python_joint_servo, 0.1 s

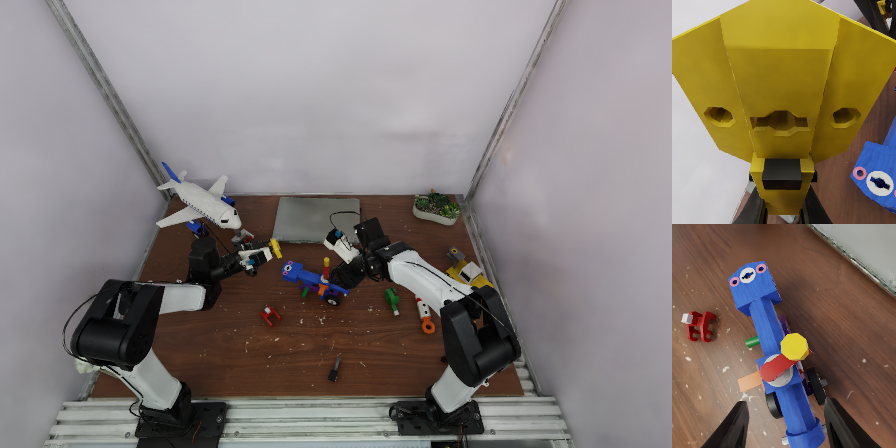R joints 25 94 65 -29 -26 -14, 331 -67 123, 25 59 -77, 77 -60 -22, 55. L joints -10 99 38 49 44 53, 400 121 160, 59 -79 -13, -62 -35 -71, 23. Camera -120 -53 896, 63 -1 -78, -1 -100 1
right.servo_j([0.436, 1.648, 1.126, -0.498, -0.450, -0.248])
right.gripper.move(0.055)
left.servo_j([-0.168, 1.727, 0.661, 0.862, 0.762, 0.932])
left.gripper.move(0.023)

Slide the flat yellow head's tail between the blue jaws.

right.servo_j([0.456, 1.622, 1.090, -0.534, -0.395, -0.390])
right.gripper.move(0.054)
left.gripper.move(0.010)
